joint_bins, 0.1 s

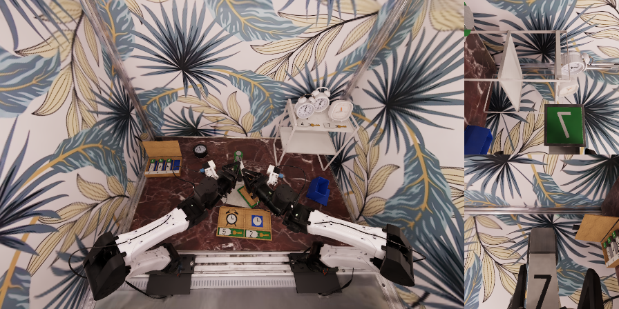R joints 58 67 42 25 20 89, 264 0 315, 79 62 -1, -1 0 -100, 20. L joints -48 65 42 22 -13 -89, 294 29 302, 80 -59 -6, 4 -4 100, 51. Camera -94 68 887, 62 -3 -79, -1 -100 3

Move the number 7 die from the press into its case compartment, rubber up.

128 128 128 128 128 128 16 128 128 129 127 128 128 114
